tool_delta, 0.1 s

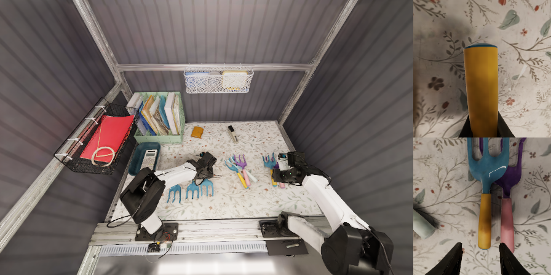R 394 715 293, 3 94 34, 100 0 -7, 42. L -7 765 335, 18 93 33, 98 -21 3, 20. Camera 796, -1 78 63, 100 1 0

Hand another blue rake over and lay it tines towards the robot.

R496501500500498501499 L503506499497501498484
